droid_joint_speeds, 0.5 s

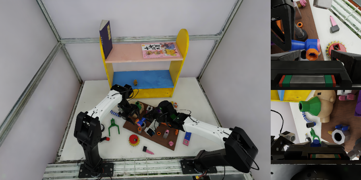R joints 41 80 47 -5 -20 -104, 263 -5 150, 34 74 -58, -26 -52 -81, 25. L joints -29 106 94 -82 36 -75, 237 60 173, -33 -48 -82, -76 65 -8, 55. Camera -118 62 877, 65 -1 -76, -3 -100 -2

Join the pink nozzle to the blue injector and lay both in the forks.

[0.00, 0.00, 0.00, 0.00, 0.00, 0.00, 0.85, 0.00, 0.00, 0.00, 0.00, 0.00, 0.00, 0.41]
